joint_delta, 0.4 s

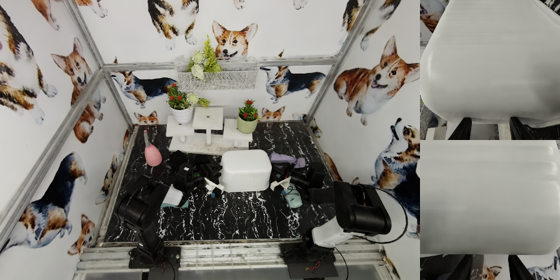R joints -12 89 20 49 -60 -101, 330 -217 124, 62 77 -18, 20 6 98, 40. L joints -27 100 30 56 35 89, 322 33 126, 45 -87 -20, -22 11 -97, 40. Camera -125 72 885, 64 0 -76, -3 -100 -2

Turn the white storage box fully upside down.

R565610444677447495499 L491637506670608500500
